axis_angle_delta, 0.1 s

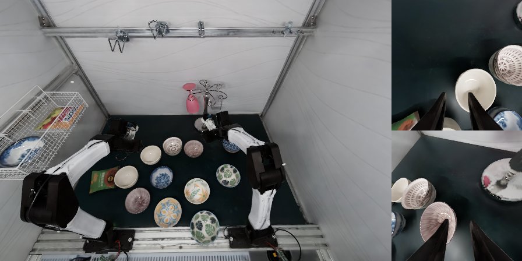R 476 -114 107, 40 59 -70, 60 -75 -28, 41. L 401 243 120, 48 -17 -86, -13 -98 12, 39. Camera -62 -61 798, 64 -1 -76, -1 -100 0

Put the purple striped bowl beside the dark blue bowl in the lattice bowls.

right position: 0.0 0.0 0.0; gripper: 4.0
left position: -0.2 0.1 -0.6; rotation: 0.51 0.86 0.03 1.4; gripper: 4.0
